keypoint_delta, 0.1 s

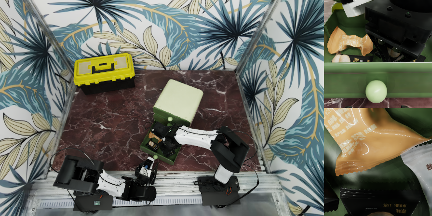R 41 938 296, -8 100 6, 87 4 50, 42. L -39 911 212, 41 35 84, 90 0 -44, 43. Camera 962, 1 86 51, 100 -1 0

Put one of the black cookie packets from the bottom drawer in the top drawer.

R503475498503500503495500499 L500500500496500502504500498
